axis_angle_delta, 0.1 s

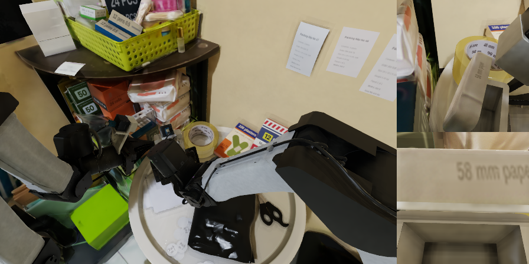R 329 125 26, 75 35 -56, 43 -90 2, 80. L 332 186 78, 65 -72 -25, -74 -67 0, 0. Camera -28 12 534, 68 7 -73, 9 -100 -1

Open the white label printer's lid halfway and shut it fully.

right position: -0.2 0.3 0.0; rotation: 0.29 0.41 0.87 0.6; gripper: 7.0
left position: -1.6 -1.6 -0.6; rotation: -0.11 -0.01 -0.99 9.3
